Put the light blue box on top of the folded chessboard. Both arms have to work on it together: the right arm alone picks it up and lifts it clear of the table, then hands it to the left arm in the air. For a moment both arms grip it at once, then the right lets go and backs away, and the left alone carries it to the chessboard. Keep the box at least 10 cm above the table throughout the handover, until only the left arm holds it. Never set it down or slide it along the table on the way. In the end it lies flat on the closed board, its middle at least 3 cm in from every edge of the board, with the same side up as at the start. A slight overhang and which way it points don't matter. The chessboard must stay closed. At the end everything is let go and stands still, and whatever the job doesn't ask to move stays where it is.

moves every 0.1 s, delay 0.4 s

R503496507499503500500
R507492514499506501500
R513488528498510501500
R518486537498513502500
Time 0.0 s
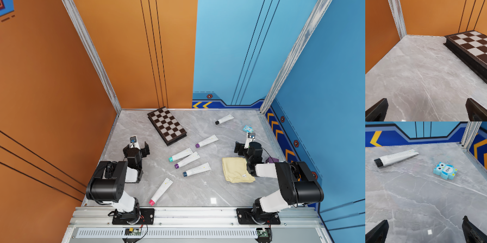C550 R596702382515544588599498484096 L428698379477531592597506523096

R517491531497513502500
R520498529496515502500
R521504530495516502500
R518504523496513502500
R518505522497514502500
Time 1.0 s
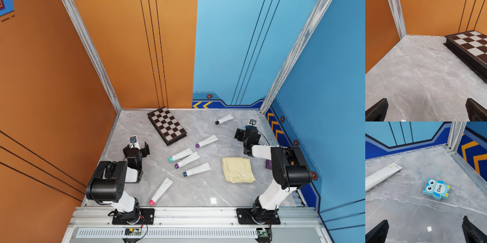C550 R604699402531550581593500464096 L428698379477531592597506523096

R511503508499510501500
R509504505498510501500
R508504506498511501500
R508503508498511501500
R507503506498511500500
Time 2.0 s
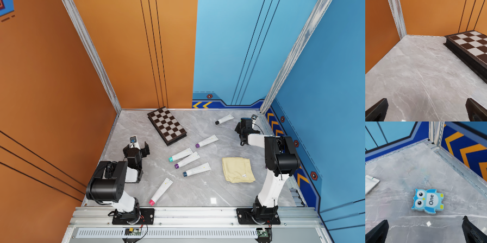C550 R611703411548556568582500442096 L428698379477531592597506523096

R501499500500503499500
R501498502
R501498502
R500498502
hold
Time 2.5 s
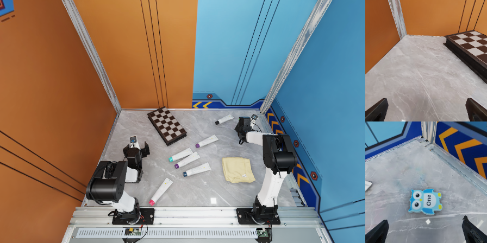C550 R612705412552557563578500437096 L428698379477531592597506523096

hold
hold
hold
hold
R502506505
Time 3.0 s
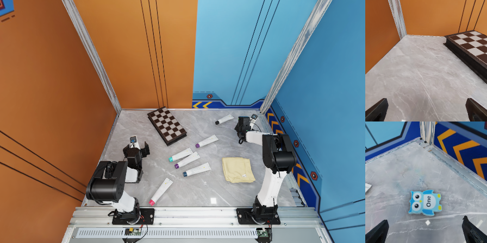C550 R612704412554557563576499435096 L428698379477531592597506523096

R504512509
R508520512
R509521513
R508513512
R508508512503499501500
R507504512504499501500
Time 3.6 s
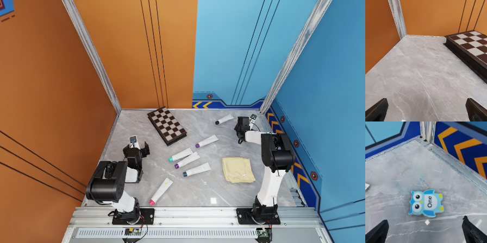C550 R612707413554557562576498435096 L428698379477531592597506523096

R506505512503498501500
R504504509502498501500
R503504508
R503503508502498500500
R504504508502498500500
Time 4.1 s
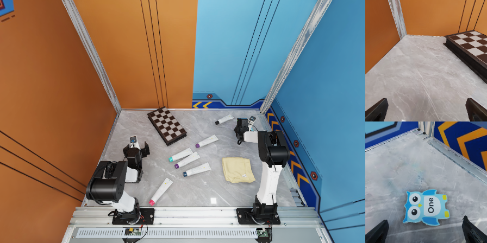C550 R614714416555558560575498434096 L428698379477531592597506523096

R504505507
R505504506
R504503507502498501500
R503500507502498501500
R502499506502497501500
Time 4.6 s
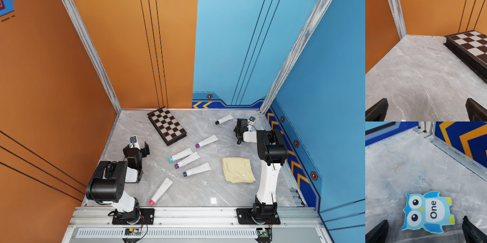C550 R615717418555558560575498434096 L428698379477531592597506523096

R501499505502497501500
R501499504502498500500
R502499503
R502500502
R502501501
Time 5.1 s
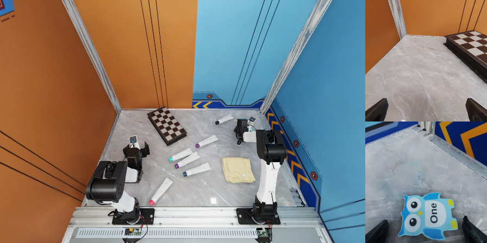C550 R616718419555557561575498434096 L428698379477531592597506523096

hold
R500503499
R499503498
R499503498
R499503497
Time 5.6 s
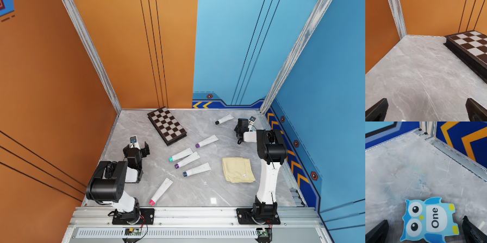C550 R616717420554556562576500435096 L428698379477531592597506523096

R499503497
R500503497
hold
hold
hold
hold
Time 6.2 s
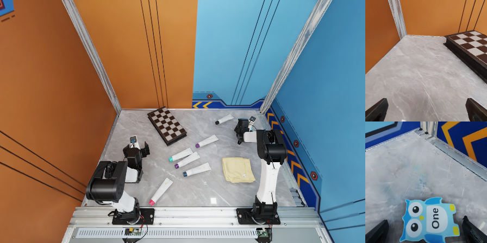C550 R616718420554556563576500435096 L428698379477531592597506523096

R500500500500500500460
R500500500500500500460
R500500500500500500460
R500500500500500500460
R500500500500500500460
R500500500500500500460
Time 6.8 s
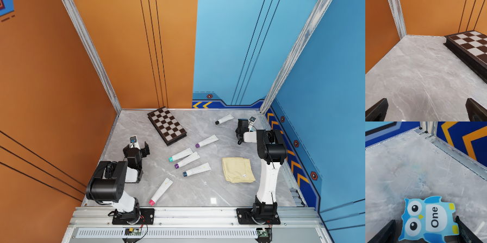C550 R616718419554556563576499435072 L428698379477531592597506523096

R500494500 L504498501500504500500
R499489500 L508497503499507500500
R495477499500498500490 L517494507499513500500
R492465499500496500490 L524488510500517501500
R483454498500489500490 L531482516501520501500
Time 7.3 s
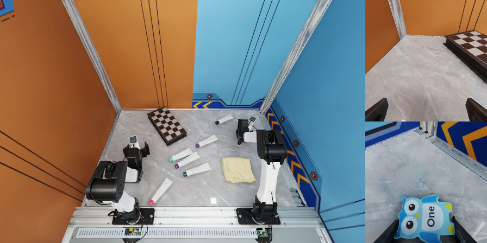C550 R616718419554556563576499435067 L428698379477531592597506522096

R475445499502482500490 L536480519502521501500
R476453500502483500490 L530484515502516501500
R469458501502481500490 L532487514501516501500
R463464500501478500490 L535488515500517501500
R467472498501481500490 L529488514501515501500
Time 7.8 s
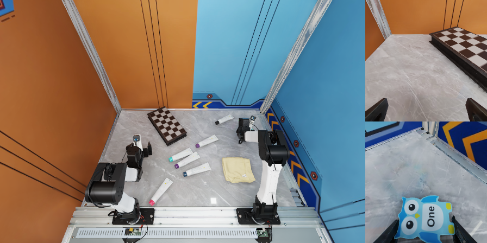C550 R615714418551558563579498439067 L435697381492534594600505506096

R463468498502480501490 L531489515501516501500
R459466499503478501490 L534494515499517501500
R465469499503481501490 L529496513499514501500
R461468498504480500490 L532494514499516501500
R458469497504478500490 L534495514499517501500
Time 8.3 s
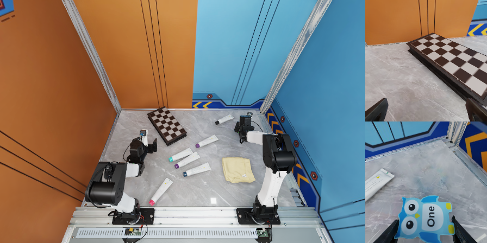C550 R604704417535559573590498457067 L446693387510533594599505487096

R464473497503481500490 L529496513499514501500
R460471497504480501490 L533495513500516501500
R457471497504478501490 L535496513500517501500
R463474496504481501490 L530496512500515501500
R459473495504479501490 L532495513500516501500
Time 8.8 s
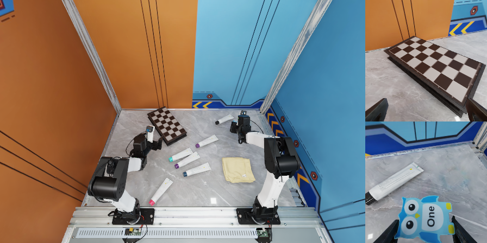C550 R592700416517560579598499479067 L457692392527535590595505470096

R456474494504478501490 L534494513500517500500
R463475495503481501490 L530495511500515500500
R458474495504479501490 L532496510499516500500
R456473495504478501490 L533497509499518501500
R462471497505481501490 L528497509499515501500
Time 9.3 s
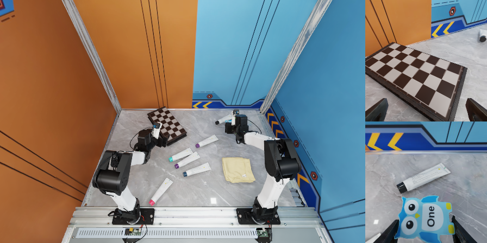C550 R579697415499560580600500502067 L468691397542536583588504453096

R458468498506479502490 L530498509500517501500
R455466499507476502490 L532499507499519501500
R450465500507473503490 L536499509499521501500
R447467498506471503490 L537497508499523500500
R449473497505470503490 L536498505498523500500
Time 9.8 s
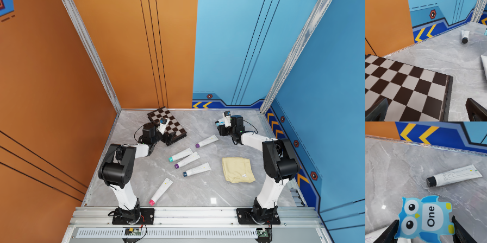C550 R565698412481562576597500525067 L479689402557536574579504438096

R452480496503470502490 L534500504498524500500
R455488494502469501490 L532501501498524501500
R457489492501469501490 L531502499497525501500
R459488491501468502490 L528502497497525501500
R461486491501468502490 L527502495497525500500
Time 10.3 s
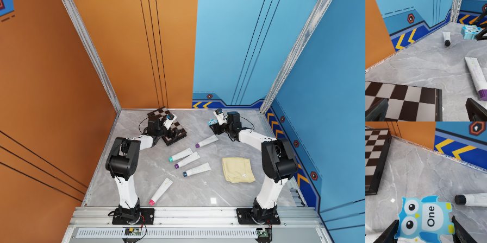C550 R549690411457558569585500552067 L491688407572537559562503422096

R464487490501468502490 L524503492496525500500
R468488488501470502490 L521505490496523500500
R475490487500476502490 L516505489496519500500
R479490486500477502490 L513505488496518500500
R481490487499478503490 L512504489496517500500
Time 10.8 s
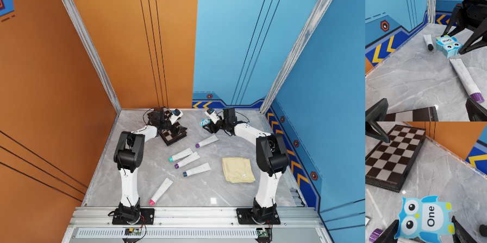C550 R536690412437558551563500578067 L501687411585538537539503408096

R481489489500478503490 L511503491496517499500
R483490489499476503490 L511503489496518499500
R484490488499474503490 L510504487495520499500
R488490487498478503490 L508505486495517499500
R491491483497480503490 L507505484494516499500
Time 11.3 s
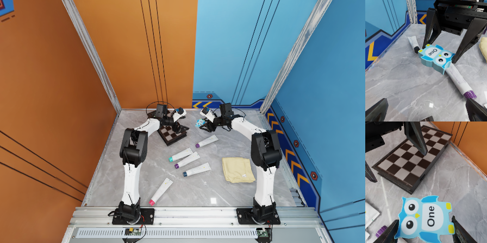C550 R530689411427558535543500590067 L506687411590539521522503402096

R493492482496481502490 L505506481493516499500
R493490485497485503490 L505504485494513498500
R495492485496489503490 L503505484493509498500
R497493483495493503490 L501505482492505498500
R497490488497495504490 L502502487494504497500
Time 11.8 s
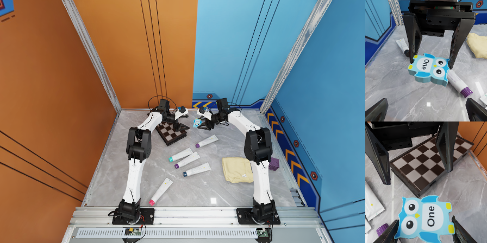C550 R525688411420558516518498598067 L509686412592540504502504400096

R497489491498496504490 L503501490495503497500
R497489493498497504490 L503500491496503497500
R497490495498498504490 L503501493496502498500
R497492497499499503490 L502501496497501498500
R498496498 L501502498
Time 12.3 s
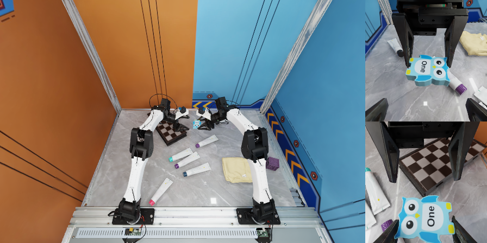C550 R524689409420559508509499600067 L509687410591541496495501400096

R500498499 L500503500
L499504501
L499504501
L499504501
L499502501
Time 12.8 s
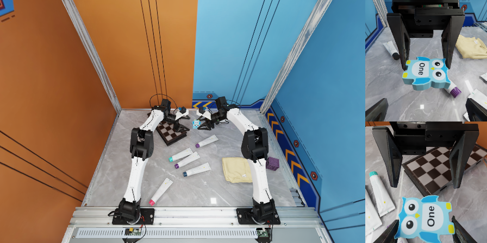C550 R523687407417556505506501600067 L510686408592538493493498400096

hold
hold
hold
L507496500501500501500
L514492500501501502500
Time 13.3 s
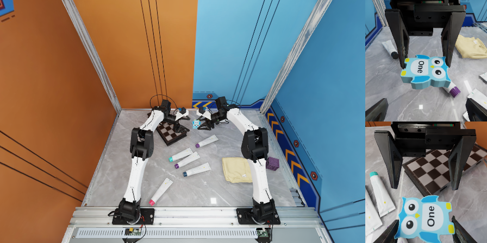C550 R523687407417556504506501600067 L510687408592538492493497400096

R500498501 L516492500
R500497501 L516492500501501503500
R500497501 L511495500501500504500
R500497501 L508497502501499504500
R500497501 L505499502500499504500
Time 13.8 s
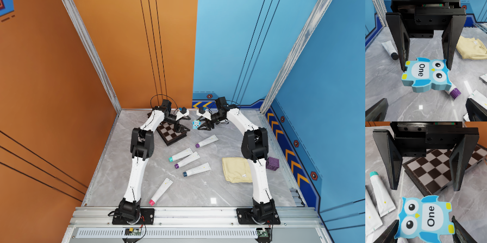C550 R523687407417556504507502600067 L512687408592538492492498400096

R500498501 L505500502500499504500
R500498501 L505499503501498503500
R500497501 L503499502501498503500
R500498501 L502498502501498503500
R500498500 L501496502502499503500
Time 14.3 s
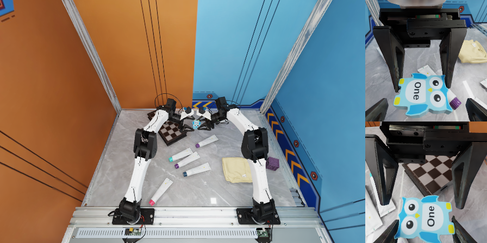C550 R523687407417556504507502600067 L518685407592538490490498401096

R500498500 L500496503503499502500
R500498500 L500496503503499502500
R501498500 L500496503503499502500
R501498500 L500496502503499502500
L500495502
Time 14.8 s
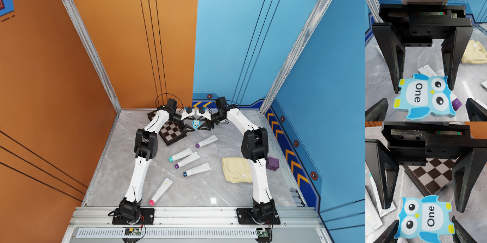C550 R523687407417556504507502600067 L519686407591539490491496401096

L500494501
L500493501
L500493501
L500494500
L500495499
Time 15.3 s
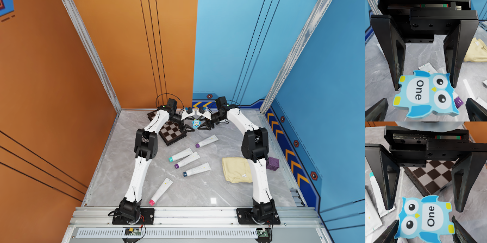C550 R523686407417556505507501600067 L518687407591541491492496400096

L500496499
L500496499
L500496499
L500496499
L500496499
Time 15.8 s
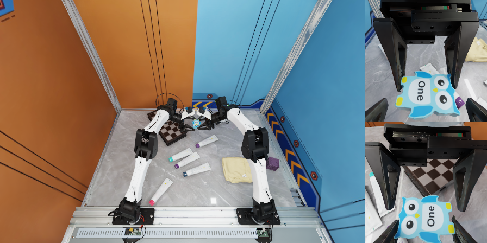C550 R523686407417556505507501600067 L518686408591542492492498400096

L500497499
L500497499
L500497499
L500497499
hold
hold
L500502499
L500502499
L500502500
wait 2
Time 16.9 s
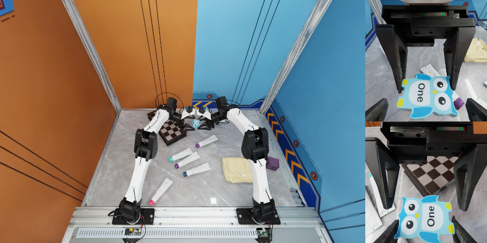C550 R523686407417556505507501600067 L518685408591541492492499400096

L500501500499500500460
L500501500499500500460
L500501500499500500460
L500501500499500500460
L500501500499500500460
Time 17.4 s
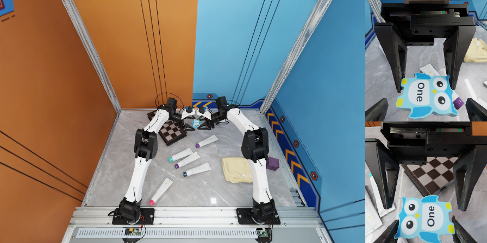C550 R523686407417556505507501600067 L518685407591542492492498400087

L500501500499500500460
hold
hold
hold
R500502501
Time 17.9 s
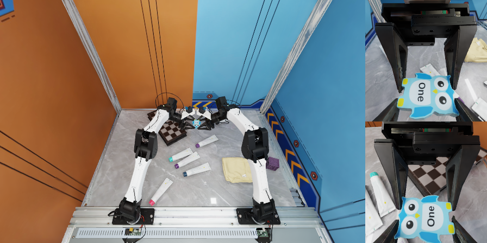C550 R523686407417556505507501600067 L518685408591542492492499400066

R500502501500500499515
R500502501500500499515
R500502501500500499514
L500503500
L500503500
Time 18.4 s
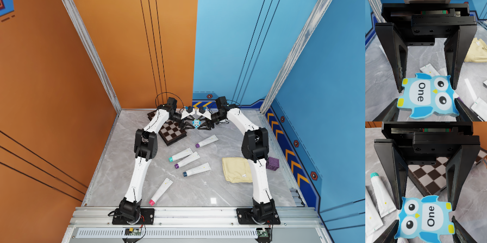C550 R523686407417556505507502600067 L518685407590542492492498400066

L500504500
R508500500500499501514 L500504500
R516500499500499501514 L500504500
R529499498500500501508 L490504503
R538497496 L481504506
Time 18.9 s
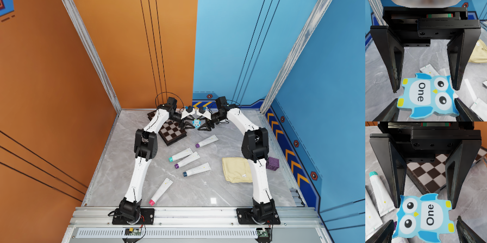C550 R523686407418557505507502600081 L518684407591542492492498400066

R536495493 L469505510500498500490
R528490490499498502500 L457504515500496500490
R520486488500497503500 L450504516500494500490
R510485488500496503500 L463503511501496500490
R508483490501497504500 L468505510500496500490
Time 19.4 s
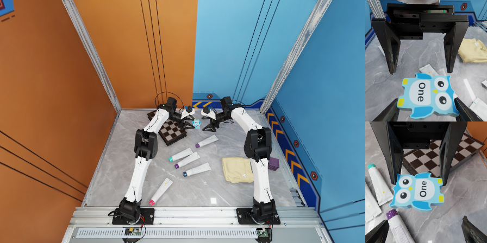C550 R533688409419558507509501600095 L517685408591541491491498400066

R509481492502497504500 L469506510500496500490
R511481493502498504500 L464508513500495500490
R510481495502499504500 L469506511500495500490
R509481495501499504500 L464507514501494500490
R507480495501498504500 L462508515501493500490
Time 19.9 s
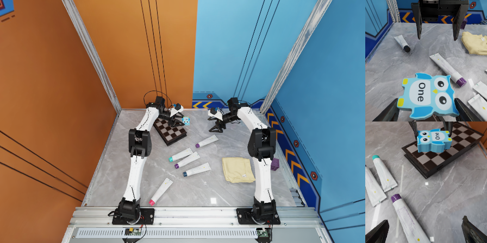C550 R541688407419559505508502600095 L501685414591541499500498400066

R507480495502498504500 L463510515501493500490
R507484495501499504500 L461516517500492499490
R506489494499499503500 L460520519500491499490
R503489494499499503500 L468520515500492500490
R500489495500499503500 L471525515499491500490
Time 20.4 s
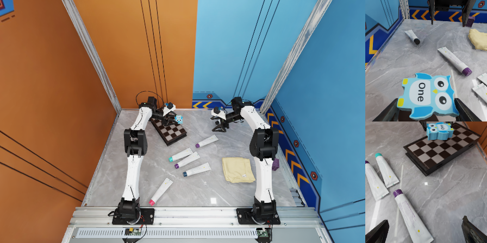C550 R546686407419559506507500600095 L488687419591541507508498400066

R499491496500499504500 L475525514499491500490
R499492496500499504500 L480517512501492500490
R499492496499499504500 L482512513503491501490
R498492496499500503500 L483508512504491501490
R498493497 L485501512505491502490
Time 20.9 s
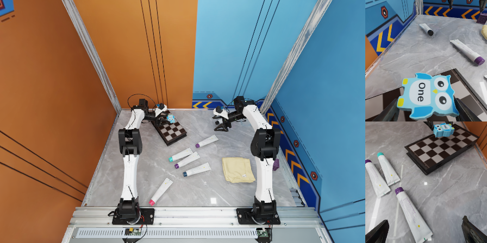C550 R548684406419559506507500600095 L475694425590540516519497402066

R499494498 L487487513508492502490
R499494499 L488483513508493504490
R500496499 L489486512507494504490
L490489510506495504490
L489491508506495504490
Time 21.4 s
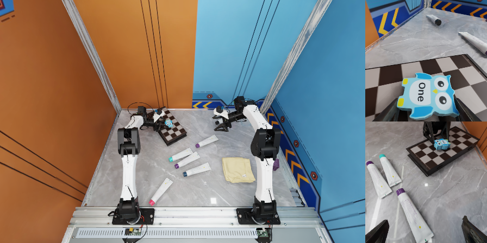C550 R548683406418557505506500600095 L471707426590539521527490404066

L490491507505495504490
L489494506504495504490
L490497506503496504490
L489497505502496504490
L490497505502496504490
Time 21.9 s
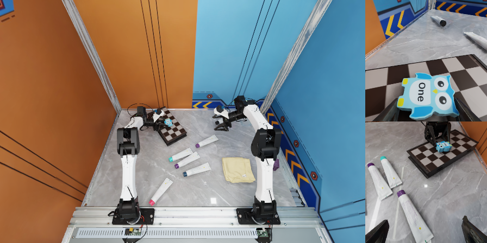C550 R548682406417556505506500600095 L470707428589538525530494405066

L490497504502496504490
L490497504502496504490
L490497504501496504490
L490497503501496505490
L490497503501496505490
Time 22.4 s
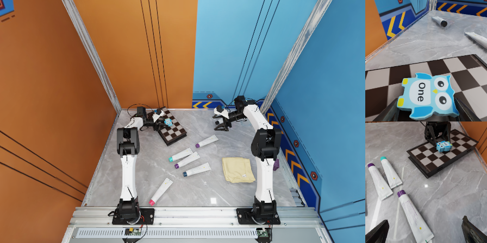C550 R548682406417556505507500600095 L470707428589537526530495405066

L492497503501497504490
L495497502501498502490
L499496501
L502497499
L503497499
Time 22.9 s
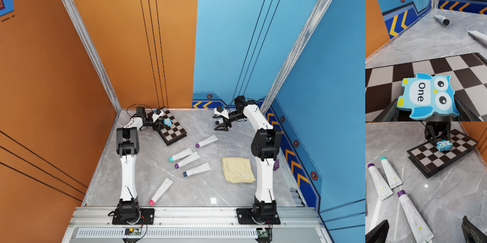C550 R548682406417556505507501600095 L468707429588539529533497406066

L503497499
L503497500
L503497500
L503497500
L503497500
